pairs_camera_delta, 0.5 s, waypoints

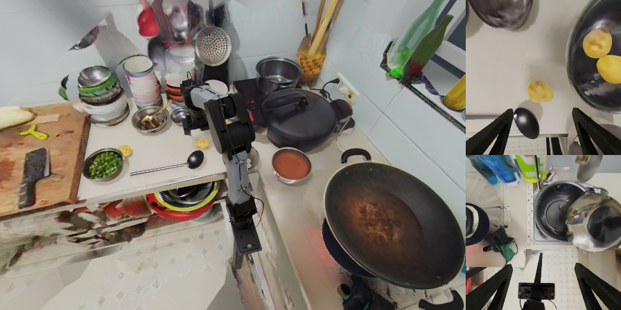R 448 468 243, 42 46 78, 26 77 -59, 92. L -132 -99 932, -6 39 92, 97 -21 15, 88. Camera 778, 1 -62 -79

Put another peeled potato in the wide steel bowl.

R: position x=+0 y=+0 z=+0 | L: position x=-11 y=+31 z=-1 rotation rx=+1.7 ry=+10.2 rz=+14.8 grip=+4
